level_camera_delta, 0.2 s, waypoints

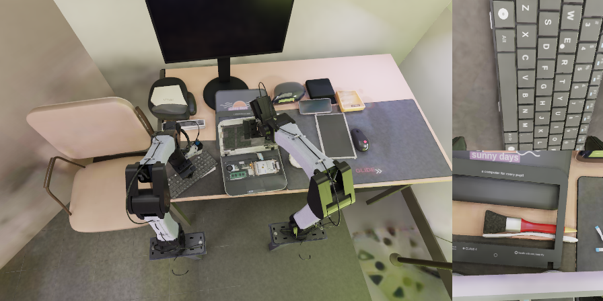R 115 805 511, -5 85 52, 99 -1 12, 92. L -199 923 390, 8 100 -2, 66 -7 -75, 92. Camera 968, -2 89 46, 100 2 0

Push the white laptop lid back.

R496502538504500501500 L500502500500502500500
